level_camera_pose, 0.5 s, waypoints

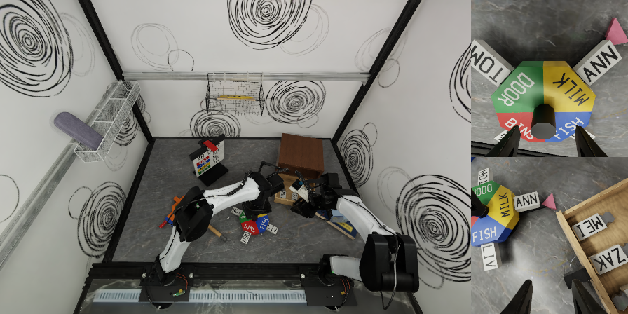R 270 800 388, -55 79 26, 62 17 77, 40. L 93 811 356, 3 100 1, 95 -3 30, 59. Camera 894, 1 77 64, 100 -1 0
R568700347445579526562517577040 L523703339503600501595497530059

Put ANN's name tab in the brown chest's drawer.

R560704335416554508510501599040 L523706339500600499595500530060
